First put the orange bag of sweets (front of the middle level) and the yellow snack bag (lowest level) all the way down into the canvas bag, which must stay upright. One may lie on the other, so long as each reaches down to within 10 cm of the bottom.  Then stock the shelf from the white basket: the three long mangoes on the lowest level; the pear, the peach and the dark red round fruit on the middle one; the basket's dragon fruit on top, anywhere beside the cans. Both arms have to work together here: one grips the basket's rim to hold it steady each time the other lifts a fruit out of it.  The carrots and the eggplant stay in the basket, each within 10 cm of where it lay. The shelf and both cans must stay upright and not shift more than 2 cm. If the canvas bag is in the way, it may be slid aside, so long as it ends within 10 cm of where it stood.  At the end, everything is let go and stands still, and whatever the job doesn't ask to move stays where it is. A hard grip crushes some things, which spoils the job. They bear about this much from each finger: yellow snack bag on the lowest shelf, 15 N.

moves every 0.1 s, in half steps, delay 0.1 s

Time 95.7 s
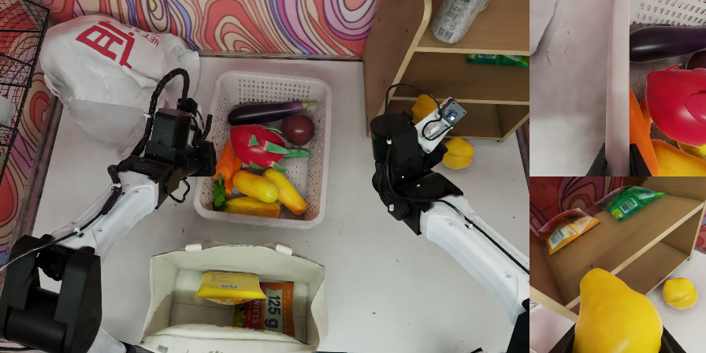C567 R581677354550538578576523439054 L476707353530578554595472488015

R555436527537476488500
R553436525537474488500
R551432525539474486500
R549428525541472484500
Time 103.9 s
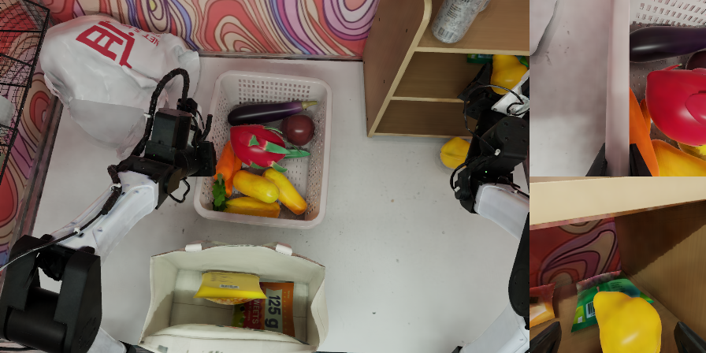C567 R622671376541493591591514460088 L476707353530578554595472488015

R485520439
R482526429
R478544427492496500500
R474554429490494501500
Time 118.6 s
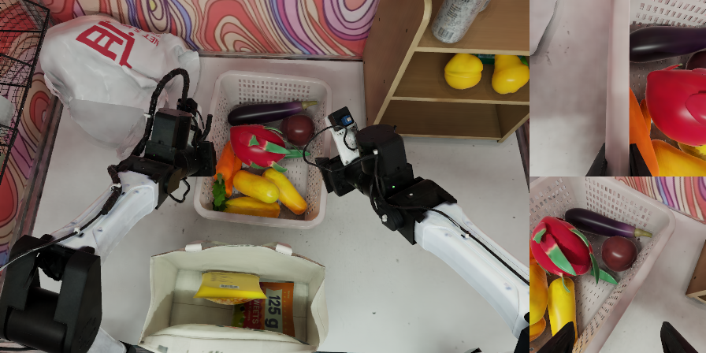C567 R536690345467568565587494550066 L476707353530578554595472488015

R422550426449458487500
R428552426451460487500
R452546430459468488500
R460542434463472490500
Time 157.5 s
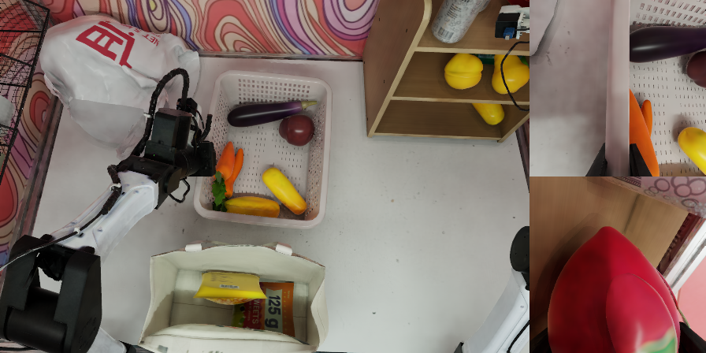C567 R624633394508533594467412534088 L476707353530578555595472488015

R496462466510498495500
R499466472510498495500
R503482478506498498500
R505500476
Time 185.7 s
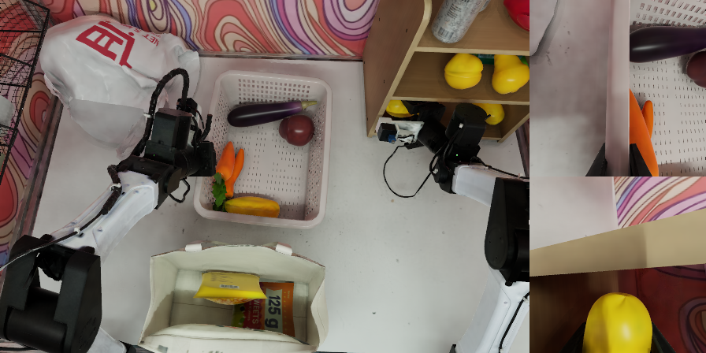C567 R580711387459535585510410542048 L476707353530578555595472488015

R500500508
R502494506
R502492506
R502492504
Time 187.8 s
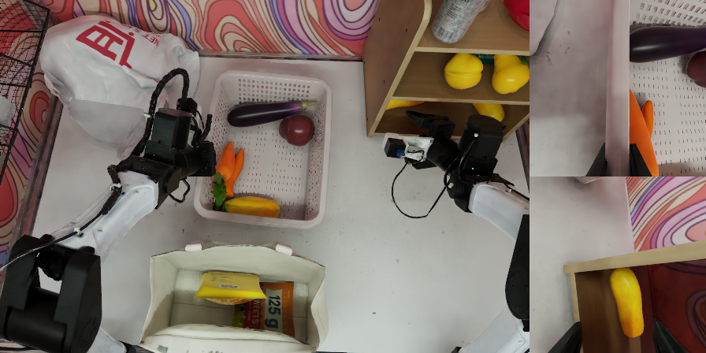C567 R578704369458547578513419557054 L476707353530578555595472488015

R444498423450500505500
R438480429450500505500
R433464435454498504506
R431458436454498506506
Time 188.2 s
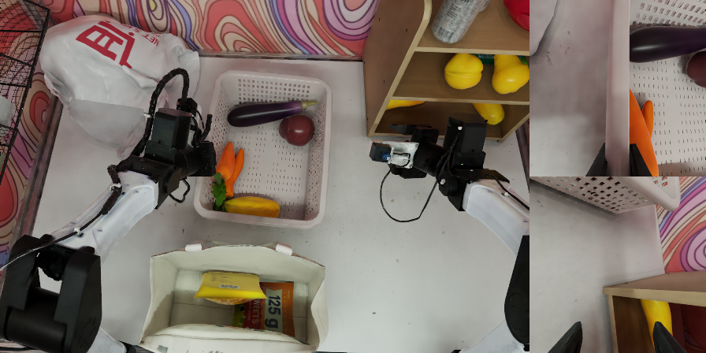C567 R568704361455561565514433573055 L476707353530578555595472488015

R432464431452498505506
R432470427448498505500
R430470426448498503505
R430472426448498503500
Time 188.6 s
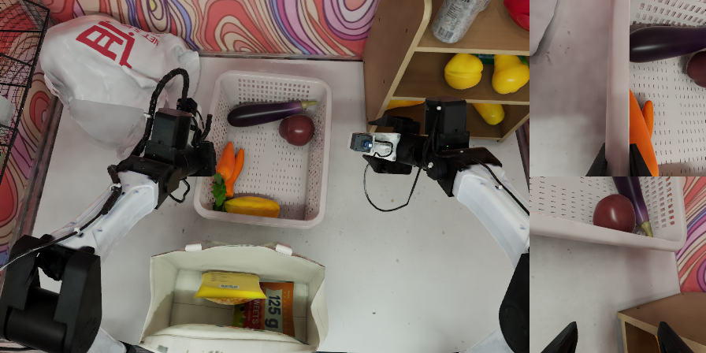C567 R555697357451570552513447584063 L476707353530578555595472488015

R430482424448498503505
R432492423444498503500
R430508430444498501505
R428516434446498501500
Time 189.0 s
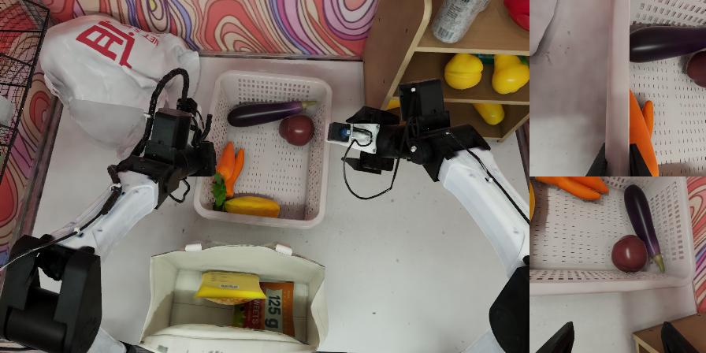C567 R542690352448576539512461591068 L476707353530578555595472488015

R426526434450496503500
R426532432454494502500
R428540434454494502500
R428544434456492504500
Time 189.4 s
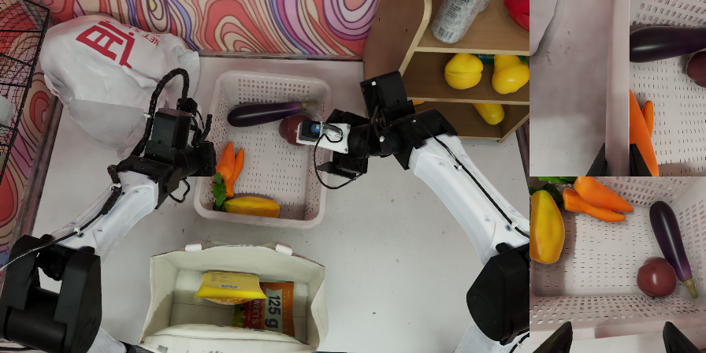C567 R529692347447581524510478597070 L476707353530578555595472488015

R431548436458492506500
R435548435460492506500
R455532446468494506500
R461528450470494506500
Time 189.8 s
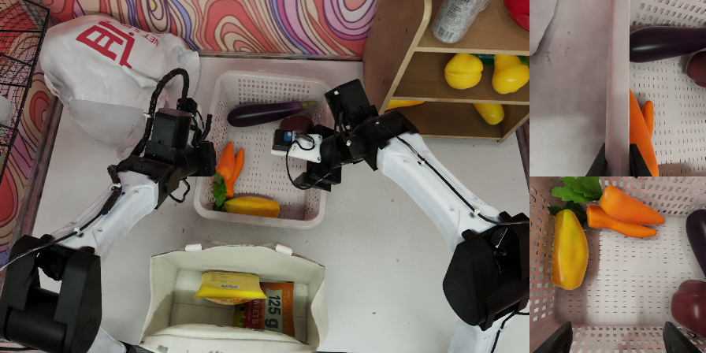C567 R518701342445583511508492599070 L476707353530578555595472488015

R468524454472494505500
R468524456474494505500
R472524455476494505500
R480520457478494505500
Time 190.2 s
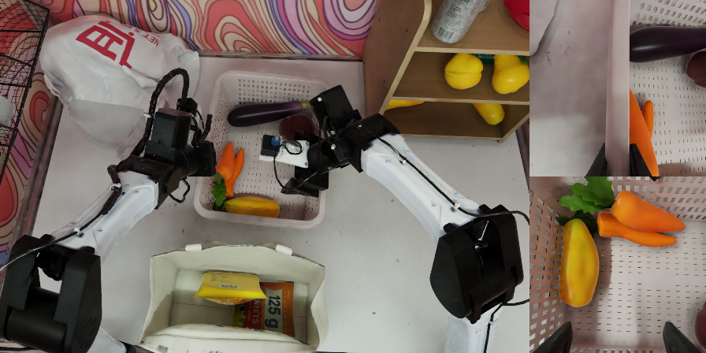C567 R513705339444583504507499600070 L476707353530578555595472488015

R486516461480494503500
R488518463482494503500
R490520462482494503500
R488520461482494503500
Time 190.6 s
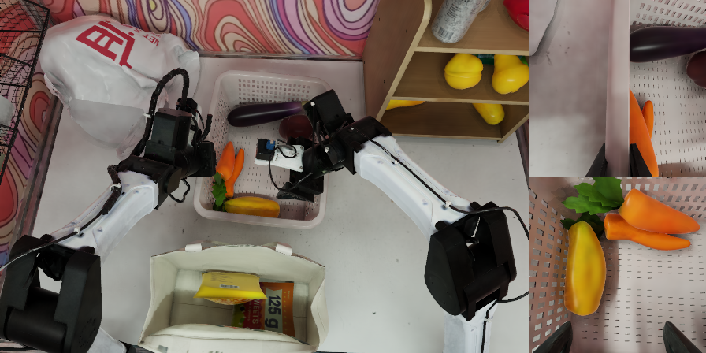C567 R511708338443582501506503600070 L476707353530578555595472488015

R490520460482494503500
R492522460482494501500
R496520460482494501500
R498516462482494501500
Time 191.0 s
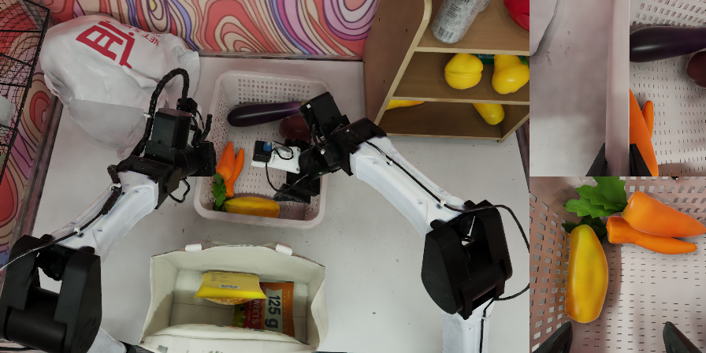C567 R510709337443582500506505600070 L476707353530578555595472488015

R500512464484494501500
R500512464484494501500
R500510464484494501500
R500510466484494501500
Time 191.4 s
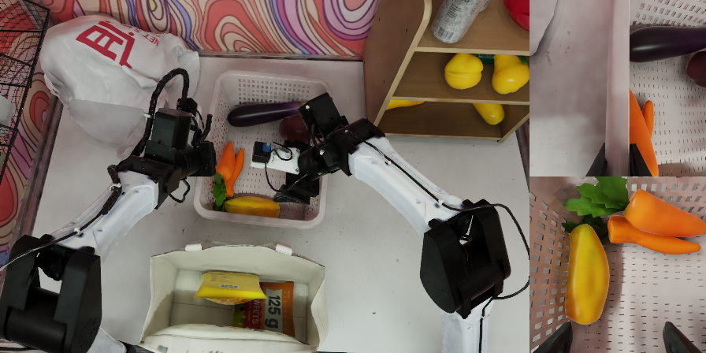C567 R509709337442582499506505600070 L476707353530578555595472488015

R502510468486494499500
R503510472488496499500
R503506480494498498500
R503504488
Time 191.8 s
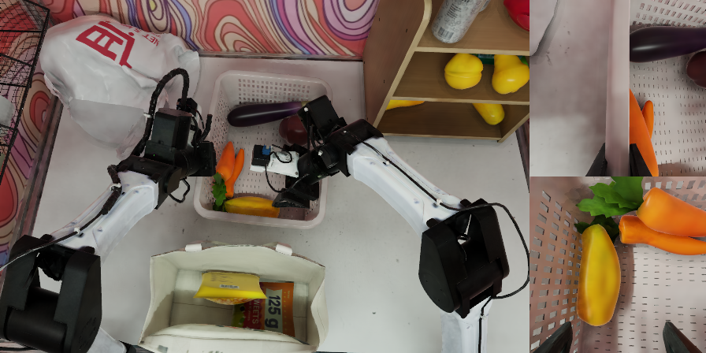C567 R509710333442581493504511599070 L476707353530578555595472488015

R504504494
R502496500
R502494504
R500494504
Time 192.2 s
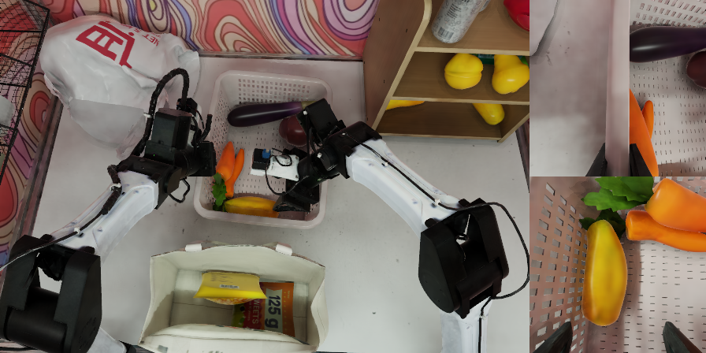C567 R509712332443581492504513599070 L476707353530578555595472488015

R500494504
R500494504
R502494504
R500494504
R500494504
R500494504
R482506507504500508500
R462518510507500516500
R458530502505500514500
R458536494501498510500
R462538494496500508500
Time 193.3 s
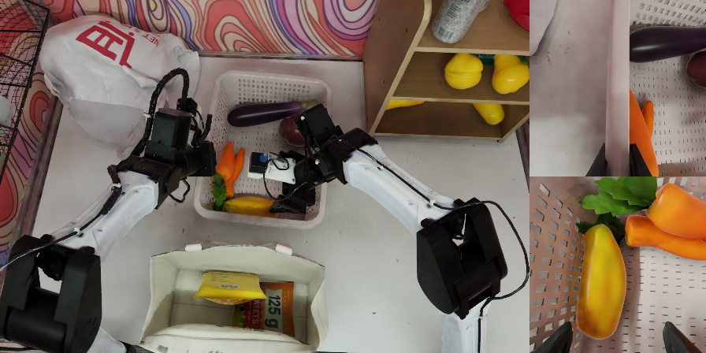C567 R506714332440580493502510600070 L476707353530578555595472488015

R466542498494502504500
R472550499492504502500
R472554497492504500500
R474554493492502500500
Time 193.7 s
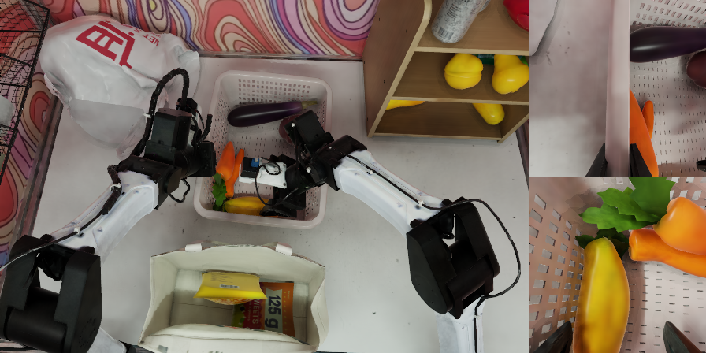C567 R502717331438578494501509600070 L476707353530578555595472488015

R476554491492502498500
R482546493492502498500
R490540495492502498500
R494534494492502498495
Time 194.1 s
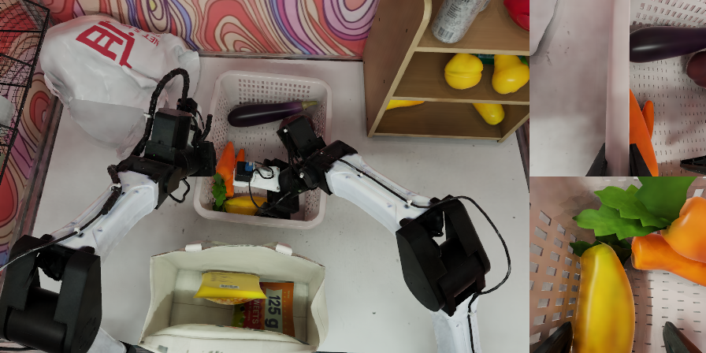C567 R499720331438578493500509600070 L476707353530578554595472488015

R496532494492502498495
R496532494492502498490
R496532494492502498490
R498526496494502498490
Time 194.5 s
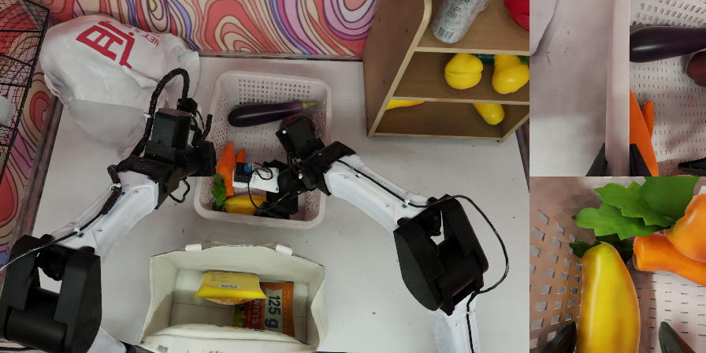C567 R498722330438578492500511599059 L476707353530578554595472488015

R498516498496502498490
R498502502500502500490
R498496502502500502490
R498496502502500502490
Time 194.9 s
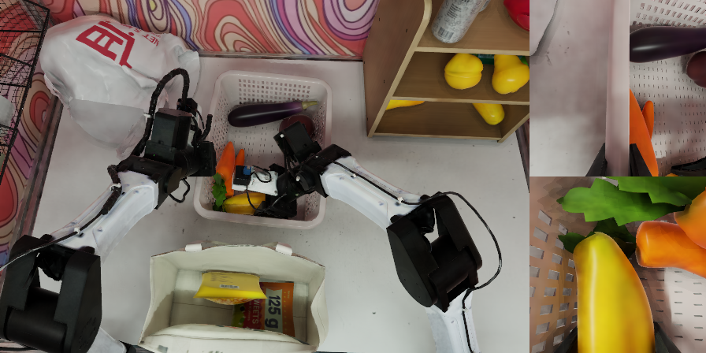C567 R498725330438578491502513599047 L476707353530578554595472488015

R500496500500500500490
R500496500500500500490
R500496500500500500490
R500496500500500500495
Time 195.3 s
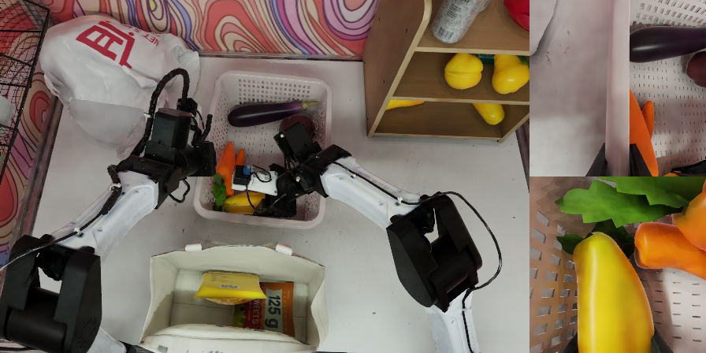C567 R498725330438578491502513599040 L476707353530578554595472488015

R500496500500500500495
R502482496498500498495
R506470492496500496505
R509456487494500494500
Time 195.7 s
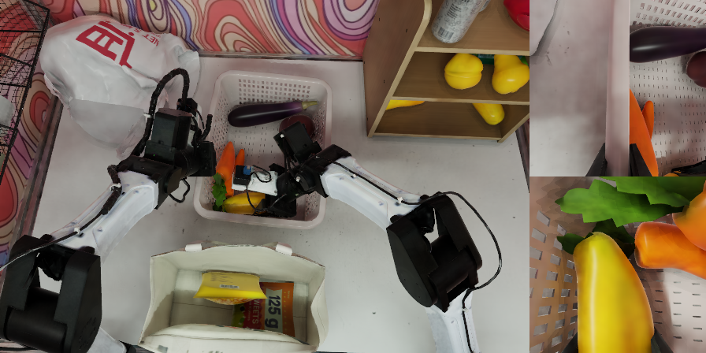C567 R498725330439578491502513599040 L476707353530578554595472488015

R509440485494500494500
R507408488
R506380492498500498500
R496358506508500504500
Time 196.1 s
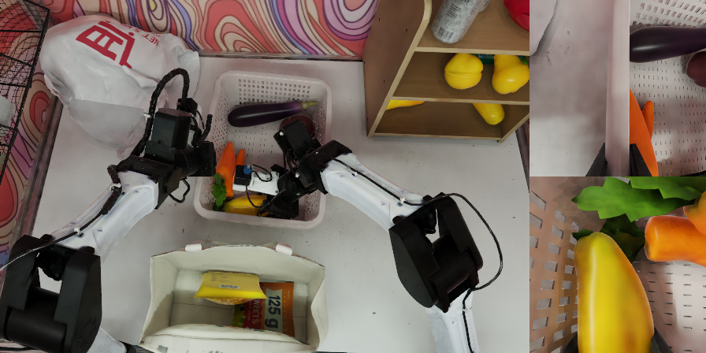C567 R500722328441580486502519598040 L476707353530578554595472488015

R489350517515500509500
R495390510512498507500
R500430502508500504500
R504462496
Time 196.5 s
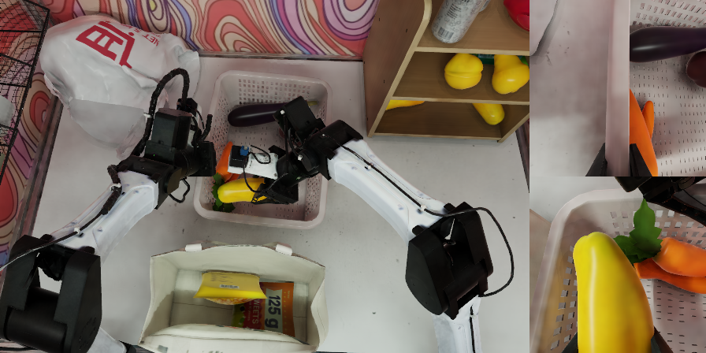C567 R498706331439578490502514599040 L476707353530578554595472488015

R504468496
R502468498
R502468498
R500468500506500502500
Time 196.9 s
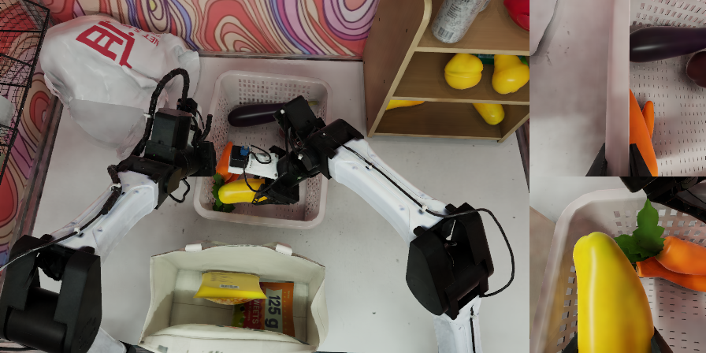C567 R498705330439579489502515599040 L476707353530578554595472488015

R500472502506500502500
R500482504
R500494506
R500500506
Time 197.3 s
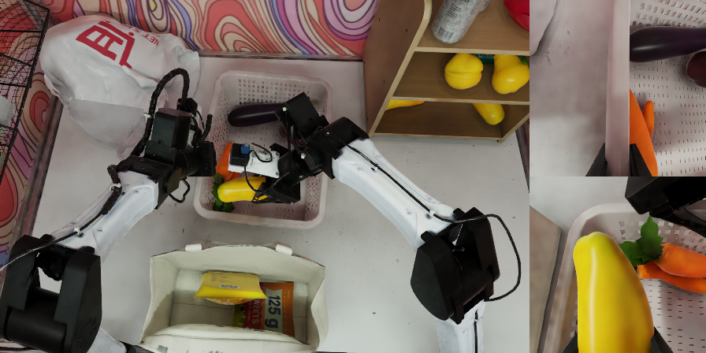C567 R498701329438578491502513599040 L476707353530578554595472488015

R500504504
R500504504
R500504504
R500504502
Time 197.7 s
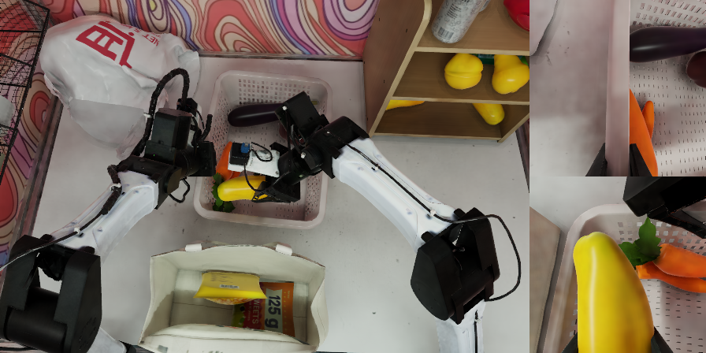C567 R498701330438578491502513599040 L476707353530578554595472488015

R500504502
R500506500
R500506500
R500506500
R500506500
R528502509510500491500
R557498517521502485500
R581488522529504480500
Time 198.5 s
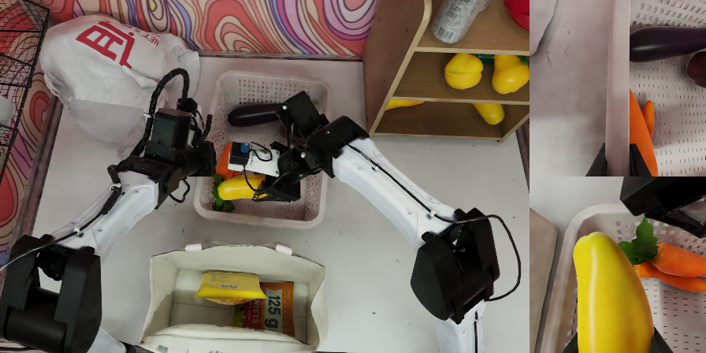C567 R499701330440579493502510599040 L476707353530578554595472488015

R593474523531506480500
R598462533535508482500
R598466535535510480500
R596476531535510480500
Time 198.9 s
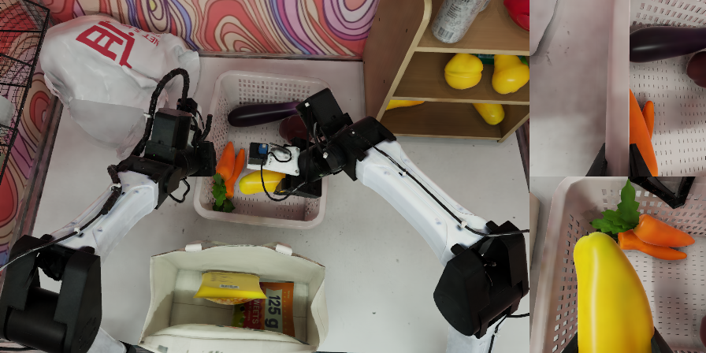C567 R511696333447585506505496600040 L476707353530578554595472488015

R594480533535508480500
R594480537537508480500
R594478541537510480500
R596480541539510482500
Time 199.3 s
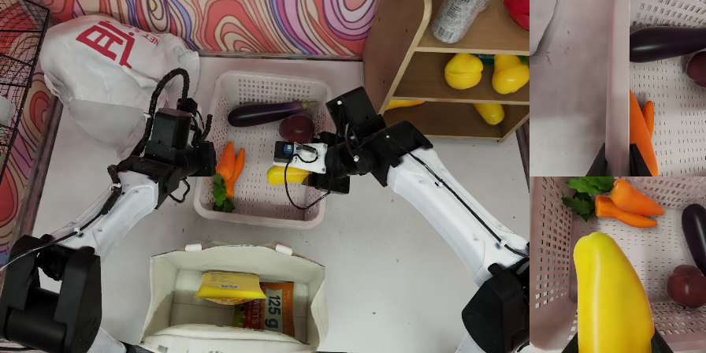C567 R525692337456587522509480598040 L476707353530578554595472488015

R596482541539510482500
R596488543539510480500
R594488545539510480500
R594492545539510480500
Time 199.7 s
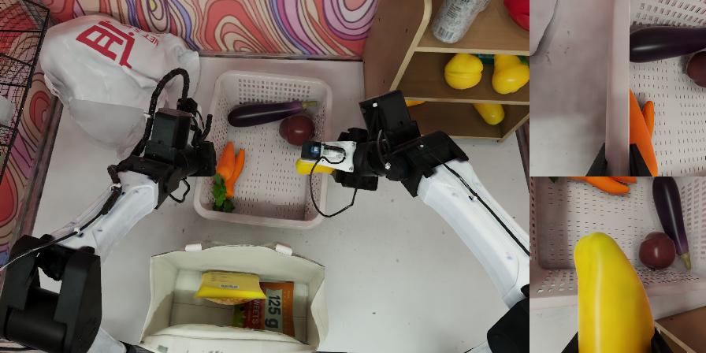C567 R539689341465586538511464593040 L476707353530578554595472488015

R596492545541510478500
R598494545541510478500
R597494547543510476500
R597494547543510476500
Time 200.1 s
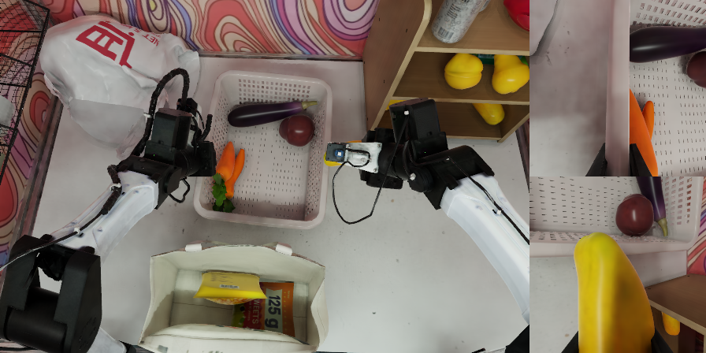C567 R553689345475582552511449585040 L476707353530578554595472488015

R595494547543510476500
R595494547543512474500
R595492547545512474500
R595490547545512474500
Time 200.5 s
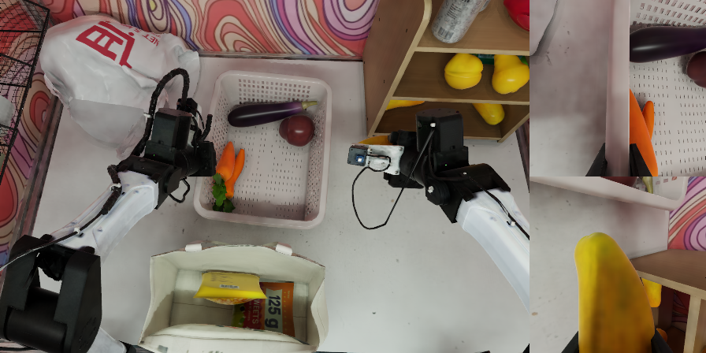C567 R567691349487575564508436576040 L476707353530578554595472488015

R599486547547512474500
R597482547547512474500
R596480545547512474500
R594478543547512472500
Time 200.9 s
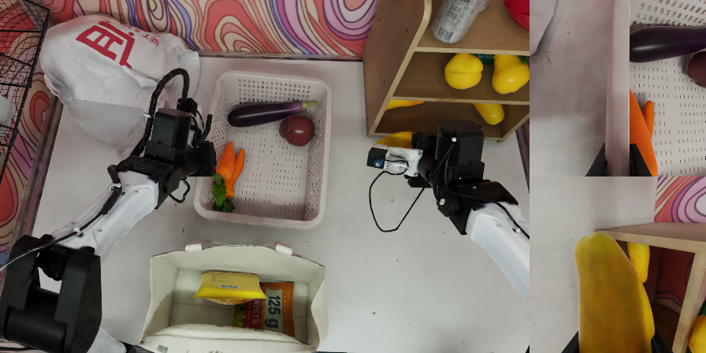C567 R580694353499566575503425566040 L476707353530578554595472488015

R596478543547512472500
R596486543547512472500
R596494543543512472500
R592508541537512472500
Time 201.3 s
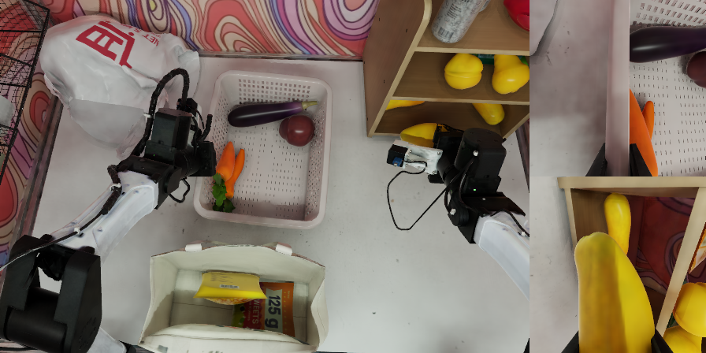C567 R594693358510551585497415552040 L476707353530578554595472488015

R590512539535512474500
R580510540531512476500
R572512538527512481500
R560518543521510485500
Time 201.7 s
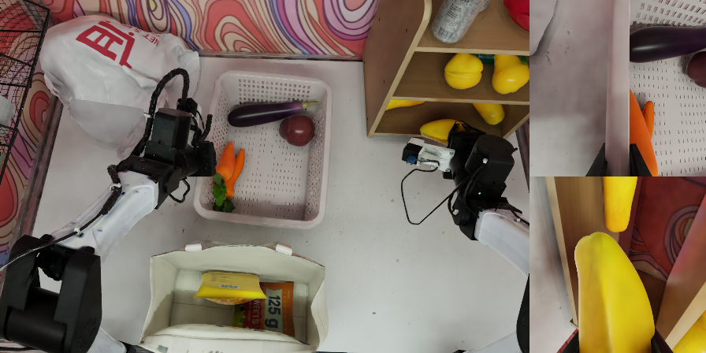C567 R606699364519542589490411544040 L476707353530578554595472488015

R555522549515508489500
R545510560516508491500
R536494568516506493500
R528486569518504493500
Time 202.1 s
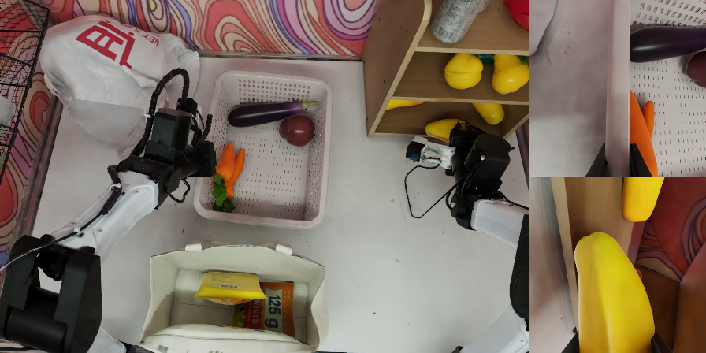C567 R612708370523541588488411545040 L476707353530578554595472488015

R525490565516504495500
R525500557512504495500
R525504553510504497500
R525506549508504498500
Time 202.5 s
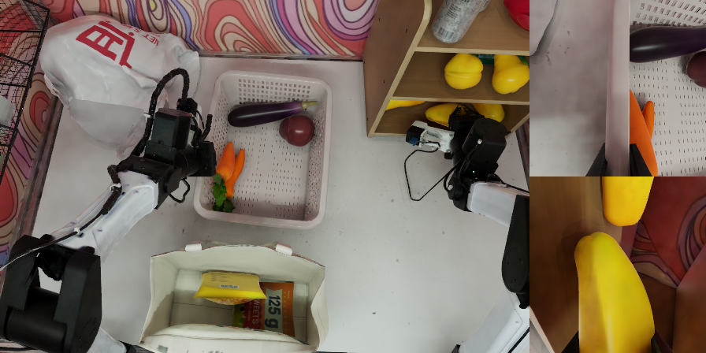C567 R614708380523538590487410542040 L476707353530578554595472488015

R524506543508504498500
R521508527506504498500
R521512521504504498500
R521512521502504498500
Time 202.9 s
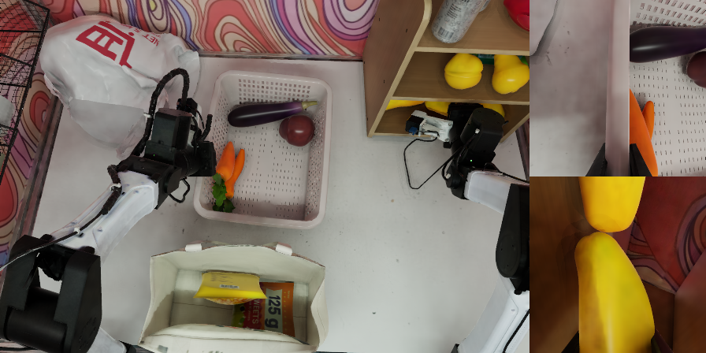C567 R614709386523536590487409540040 L476707353530578554595472488015

R521510523504504498500
R521508517504506498500
R521508515504506498500
R521508515504504498500
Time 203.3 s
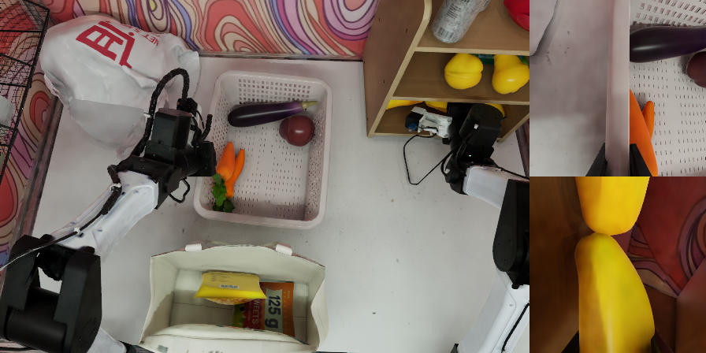C567 R615709389523536590487409540040 L476707353530578554595472488015

R521506519504504498500
R521508519504504498500
R521508513504504498500
R520508507504504498500
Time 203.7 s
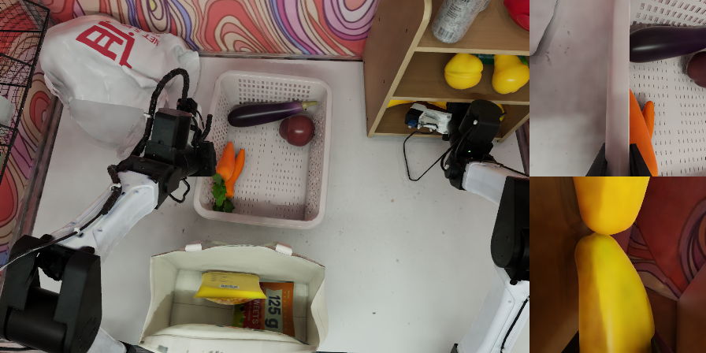C567 R615710391523536591487409539040 L476707353530578554595472488015

R520508503504504498500
R520506503504504498500
R520506503504504498523
R518506503504504498523
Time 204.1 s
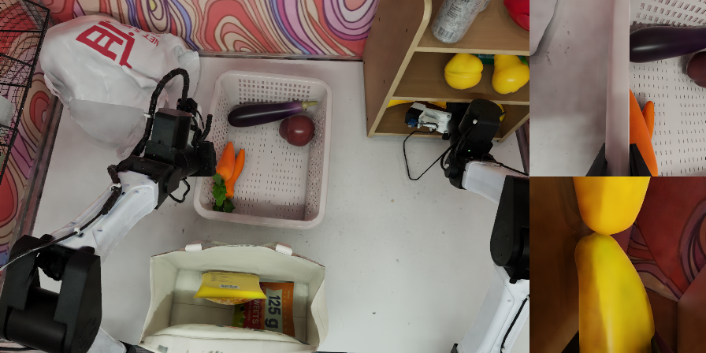C567 R616710392523536590487409539044 L476707353530578554595472488015

R516504503504504498514
R510496503506504498500
R504486506508502498500
R502484506506502498500
